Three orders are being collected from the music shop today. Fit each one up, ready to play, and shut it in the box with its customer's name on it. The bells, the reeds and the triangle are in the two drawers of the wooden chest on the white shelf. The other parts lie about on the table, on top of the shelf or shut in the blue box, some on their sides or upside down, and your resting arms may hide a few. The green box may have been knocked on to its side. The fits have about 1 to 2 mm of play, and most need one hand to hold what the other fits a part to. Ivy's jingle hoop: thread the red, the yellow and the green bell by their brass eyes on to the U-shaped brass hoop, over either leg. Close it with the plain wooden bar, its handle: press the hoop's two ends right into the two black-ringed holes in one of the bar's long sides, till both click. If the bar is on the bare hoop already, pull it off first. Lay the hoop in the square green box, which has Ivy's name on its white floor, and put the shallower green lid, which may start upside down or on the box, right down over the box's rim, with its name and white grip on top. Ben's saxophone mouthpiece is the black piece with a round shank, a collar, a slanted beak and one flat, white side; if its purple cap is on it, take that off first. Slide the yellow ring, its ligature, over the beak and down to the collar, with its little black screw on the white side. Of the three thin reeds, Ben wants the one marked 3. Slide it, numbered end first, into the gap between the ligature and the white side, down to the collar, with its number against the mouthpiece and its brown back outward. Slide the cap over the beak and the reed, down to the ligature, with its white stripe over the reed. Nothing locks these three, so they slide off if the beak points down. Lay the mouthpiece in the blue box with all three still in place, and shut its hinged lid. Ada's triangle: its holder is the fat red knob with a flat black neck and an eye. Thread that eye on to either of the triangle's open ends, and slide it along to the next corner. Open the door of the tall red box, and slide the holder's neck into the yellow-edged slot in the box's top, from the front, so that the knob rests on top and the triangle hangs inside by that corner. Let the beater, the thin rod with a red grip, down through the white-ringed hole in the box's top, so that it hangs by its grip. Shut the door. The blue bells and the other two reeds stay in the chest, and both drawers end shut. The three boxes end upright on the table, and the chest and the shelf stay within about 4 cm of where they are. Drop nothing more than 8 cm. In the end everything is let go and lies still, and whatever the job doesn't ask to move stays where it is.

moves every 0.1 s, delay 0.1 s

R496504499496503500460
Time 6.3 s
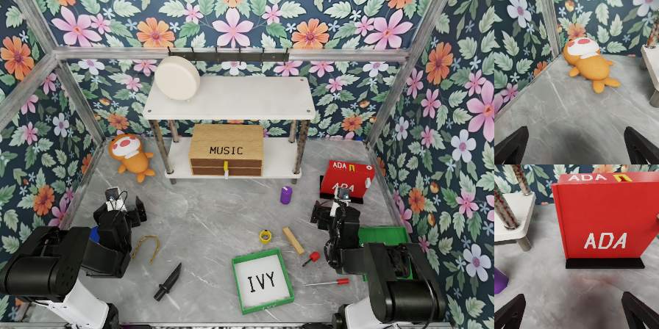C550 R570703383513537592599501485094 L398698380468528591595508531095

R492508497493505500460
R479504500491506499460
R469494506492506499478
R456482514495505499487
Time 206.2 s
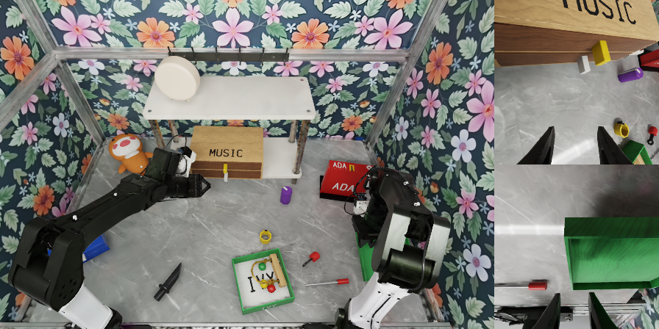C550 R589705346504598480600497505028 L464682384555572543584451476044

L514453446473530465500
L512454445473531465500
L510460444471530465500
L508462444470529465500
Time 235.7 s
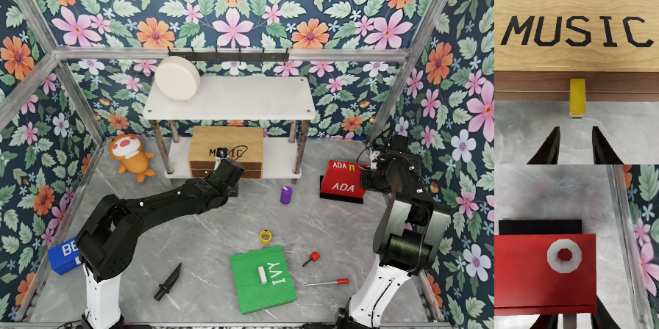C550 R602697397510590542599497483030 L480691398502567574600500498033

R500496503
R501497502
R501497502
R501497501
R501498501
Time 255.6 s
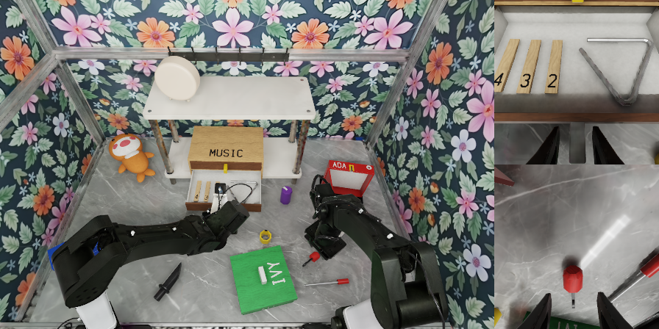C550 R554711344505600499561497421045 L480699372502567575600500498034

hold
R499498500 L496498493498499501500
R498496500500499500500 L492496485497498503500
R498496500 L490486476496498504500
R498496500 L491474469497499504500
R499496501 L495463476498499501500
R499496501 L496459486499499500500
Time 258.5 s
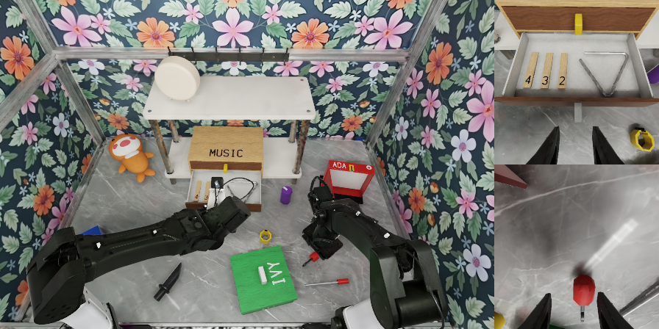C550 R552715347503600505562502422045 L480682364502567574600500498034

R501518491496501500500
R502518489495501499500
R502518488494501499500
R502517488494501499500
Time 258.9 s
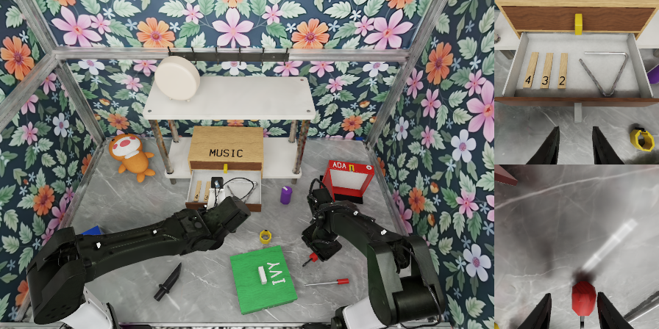C550 R553718346504600504562501422045 L480682364502567574600500498034

R502514489495501499500
R502512491496501500500
R501511491497501500500
R501510491497501500500
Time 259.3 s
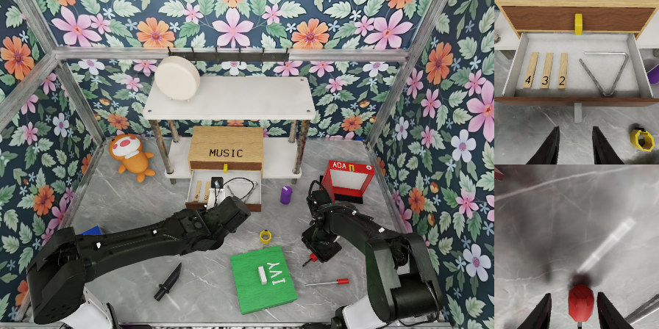C550 R553719345504600502562500422045 L480682364502567574600500498034

R501510491496501500500
R501509492496501500500
R501508493497501500500
R501506495
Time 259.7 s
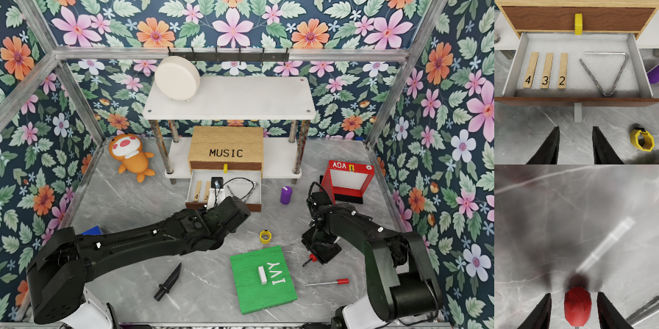C550 R553720344504600501562498421045 L480682364502567574600500498034

R500503498
hold
hold
hold
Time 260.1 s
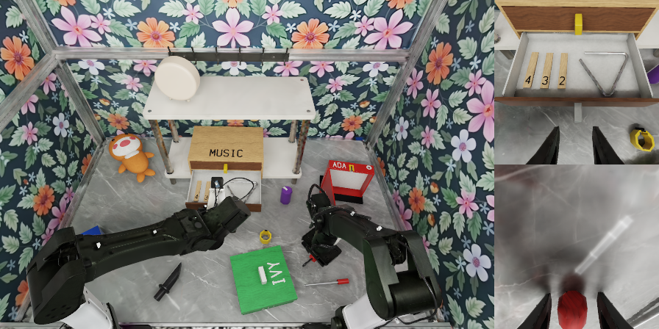C550 R553722343504600500561497421045 L480682364502567574600500498034

hold
R500499500500500500492
R500499500500500500492
R500499500500500500484
R500499500500500500484
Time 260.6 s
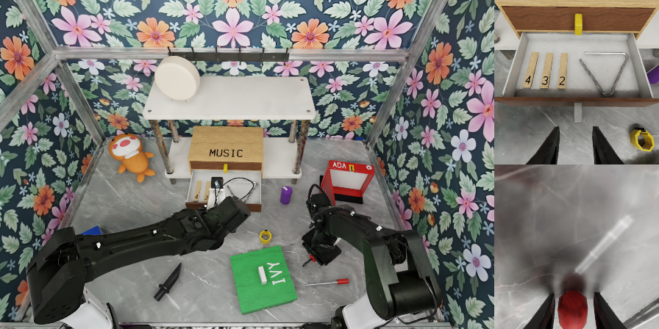C550 R553722343504600500561497421035 L480682364502567574600499498034

R500499500500500500484
R500499500500500500484
R500499501500500500485
R500499501500500500492
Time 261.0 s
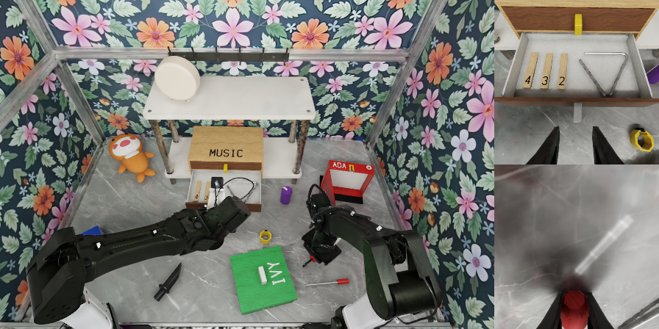C550 R553722343504600500561497421023 L480682365502567574600499498034

R500499501500500500492
R500499501500500500492
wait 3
R502491494497500499490 L506503502497507502495
R504482487494500497490 L512506504493514504495
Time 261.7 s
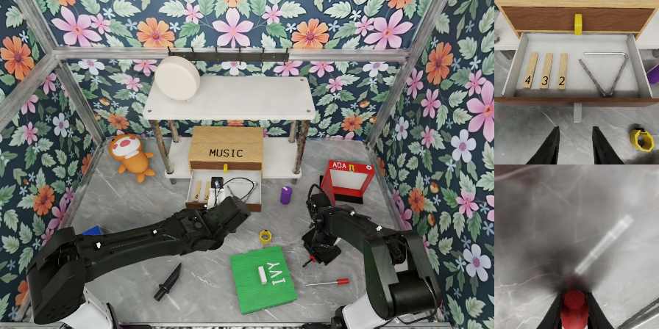C550 R553722343504600499561497421023 L480682365502567574600500498033

R504468490498496494490 L519509508488522505494
R504456495503493490490 L523514511484527507500
R494456500511483484490 L525519514480532509500
R487463503515475478490 L527522514477536510500
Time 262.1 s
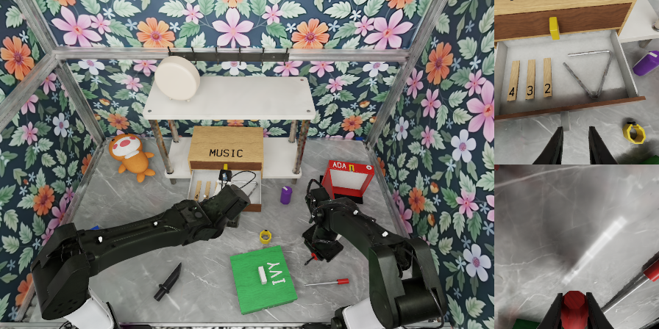C550 R552712343508600500565495424023 L485682369512573567598501481027

R481471499516470475490 L526521516477535510500
R482473500516470474490 L524519517478533508500
R482471502518470475490 L521518517482526506500
R481468505520469475490 L518518518487520504500
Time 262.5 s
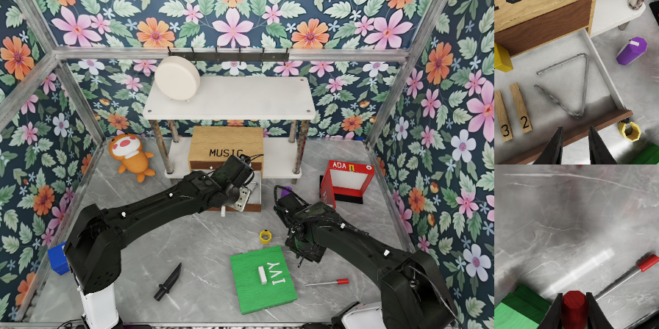C550 R543704341525595519586488450023 L493683380523584550589502455027

R479467505520468476490 L512520511491512502500
R478466506520467476490 L507521507494506501500
R476465506520467476490 L501518500495503501500
R475467506520466475490 L500513498496502501500
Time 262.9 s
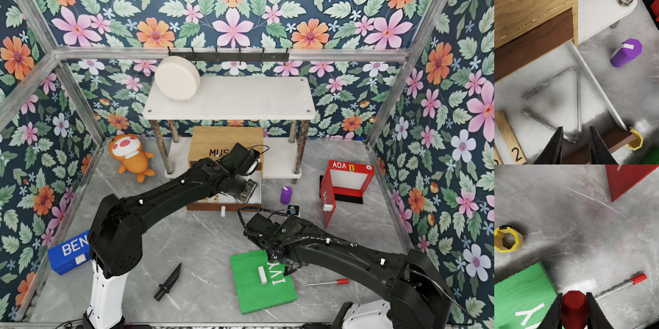C550 R532696340530584544595475482023 L497686385526587543585501447027

R473468506520466474490 L499508498496502500500
R471468506521465474490 L499508498497501500500
R468466505521465474490 L499508498497502500500
R465465505522465475490 L499508498497501500500
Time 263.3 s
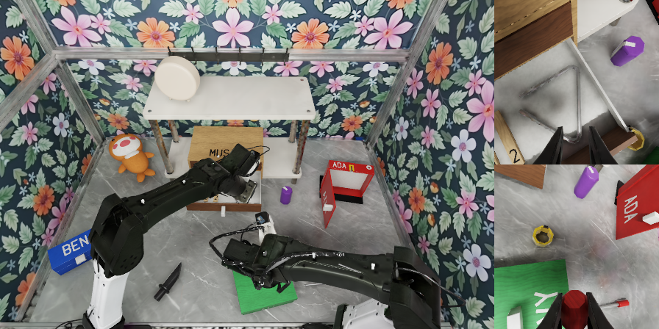C550 R522689339526570567589455513023 L497687385526587542584501446027

R463465505522465476490 L499508498497501500500
R461465504522464477490 L499508499497501501500
R461465502522466478490 L499507499497501501500
R461465500521467480490 L499507499
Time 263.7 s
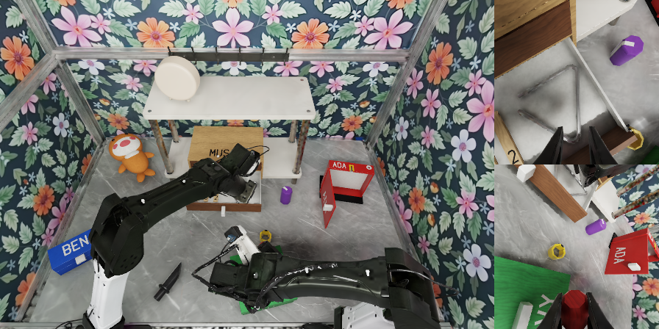C550 R510682338510554583566434535023 L497688385526587541584500446027

R470469500519473484490 L499503499
R478473500517478488490 L500498500
R489480500513486493490 L500497500
R495486500510492497490 L500497500
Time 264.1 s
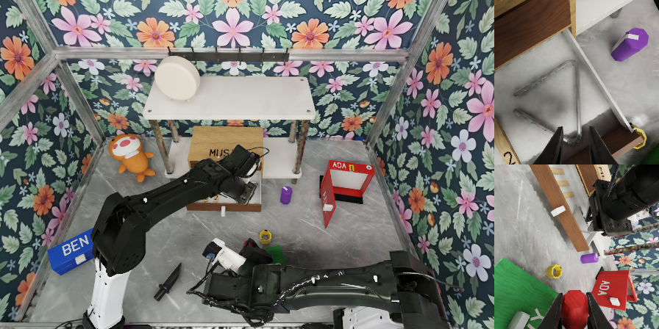C550 R500676337492544589543420543023 L497690385526588539584500445027

R499489501508497500490 L500498500
R501491502506499501490 L500498500
R502491502506500502490 L500498500
R502491502506501503490 L500498501
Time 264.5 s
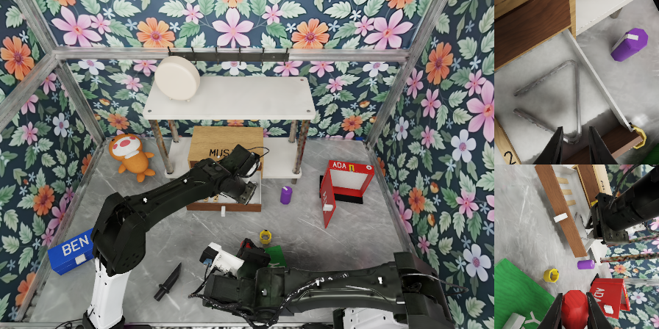C550 R499675337489542590537418543023 L497689385526588539584500445027

R502491502506501503490 L500498501
R502492502505501503490 L500498500
R501494502503501502490
R501497501
